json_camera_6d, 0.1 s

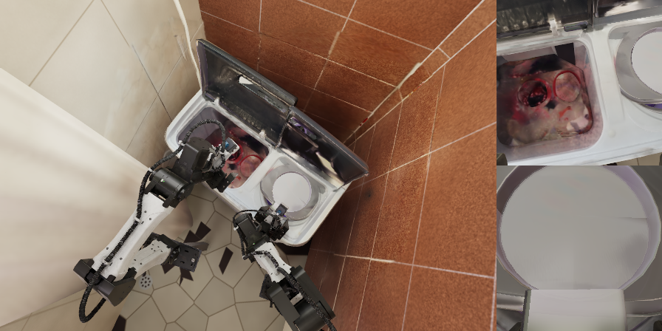R 113 186 966, 51 -41 76, 78 60 -20, 78. L -73 -4 786, 48 -18 86, 65 73 -21, 94. Camera 1392, 0 -28 -96
{"right": {"position": [0.113, 0.186, 0.966], "rotation": [0.367, -0.691, -0.623, 0.776, 0.597, -0.204], "gripper": 0.078}, "left": {"position": [-0.073, -0.004, 0.786], "rotation": [0.586, -0.662, -0.467, 0.652, 0.728, -0.212], "gripper": 0.094}}

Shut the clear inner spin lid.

{"right": {"position": [0.107, 0.180, 0.934], "rotation": [0.381, -0.696, -0.609, 0.789, 0.587, -0.178], "gripper": 0.078}, "left": {"position": [-0.073, -0.004, 0.786], "rotation": [0.587, -0.662, -0.466, 0.652, 0.727, -0.213], "gripper": 0.094}}
